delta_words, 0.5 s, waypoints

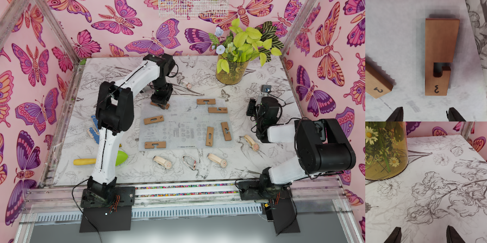R 342 742 521, 16 41 90, 99 -3 -16, 46. L -78 774 525, 8 100 -3, 32 1 95, 46. Camera 825, 1 88 48, 100 -1 0

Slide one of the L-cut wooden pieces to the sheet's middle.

R close 1 L right 7 down 25 away 10 tipaway 0 close 1
